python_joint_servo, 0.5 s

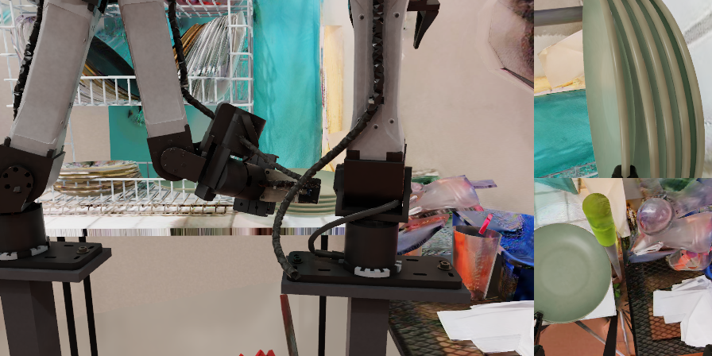R joints -13 78 98 -83 -5 -11, 279 -280 315, 46 -2 -89, -1 -100 1, 93. L joints -70 110 29 57 -39 75, 236 -102 60, 83 -45 -32, -28 16 -95, 3. Camera -480 -161 240, 97 11 -21, 12 -99 0
right.servo_j([-0.231, 1.357, 1.709, -1.450, -0.087, -0.199])
right.gripper.move(0.093)
left.servo_j([-1.220, 1.924, 0.502, 0.990, -0.678, 1.305])
left.gripper.move(0.003)

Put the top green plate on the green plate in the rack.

left.servo_j([-1.289, 1.610, 0.538, 0.526, -0.719, 1.206])
left.gripper.move(0.000)
